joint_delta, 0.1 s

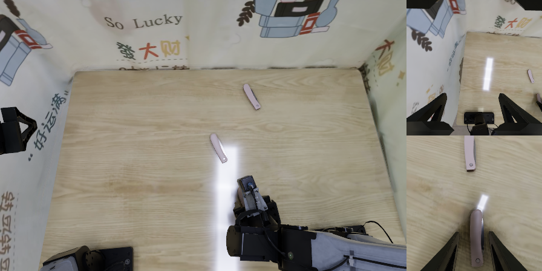R joints 80 76 29 -27 29 60, 119 -100 25, 52 15 -84, 28 -96 0, 50. L joints 13 78 99 -85 6 10, 276 352 307, 46 -1 -89, 1 -100 1, 92. Camera 108 17 705, 30 -3 -95, -9 -100 0

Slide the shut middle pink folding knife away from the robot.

R484509493512483481499
